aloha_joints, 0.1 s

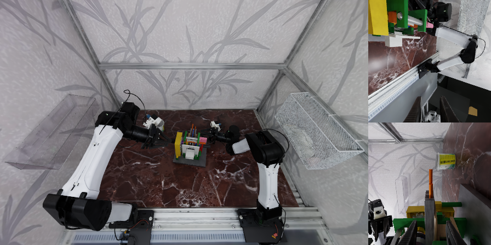R joints 12 130 57 72 -62 90, 431 -62 114, 28 96 -1, -1 0 -100, 38. L joints -7 84 90 -85 59 -14, 239 130 322, -1 -86 -52, 1 -52 86, 23. Camera -51 61 800, 64 -1 -77, -1 -100 0
[-0.121, 1.461, 1.578, -1.488, 1.023, -0.251, 0.25, 0.214, 2.266, 0.996, 1.249, -1.086, 1.575, 0.40]

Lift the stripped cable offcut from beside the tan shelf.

[-0.122, 1.449, 1.581, -1.483, 1.055, -0.249, 0.24, 0.217, 2.261, 0.999, 1.264, -1.090, 1.578, 0.40]
